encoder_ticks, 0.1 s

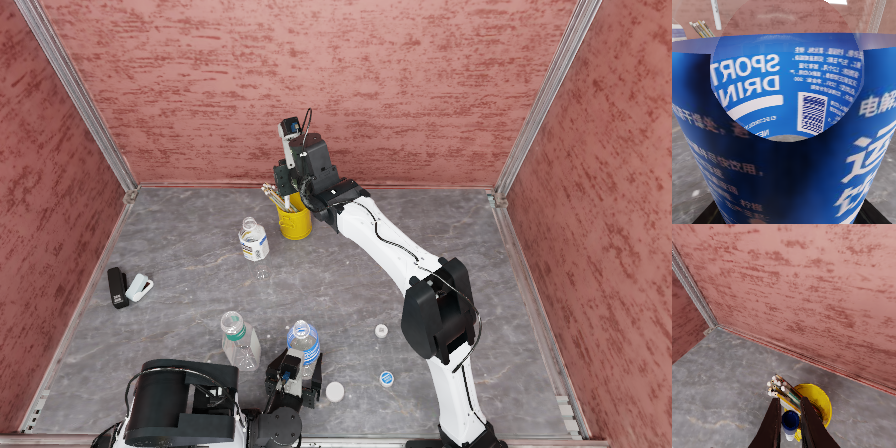R joints 35 121 116 -17 4 6, 522 48 310, 81 46 -37, 48 -88 -6, 12. L joints -84 119 25 78 -69 -16, 185 0 73, 96 -26 -11, -26 -97 -1, 62. Camera -121 -62 886, 63 0 -77, 1 -100 1
2441,3424,3372,1853,2097,2119,12,1096,3399,2330,2933,1264,1871,62

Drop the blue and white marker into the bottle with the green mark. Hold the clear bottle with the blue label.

2495,3302,3314,1731,2046,2046,0,1096,3399,2330,2933,1264,1871,21
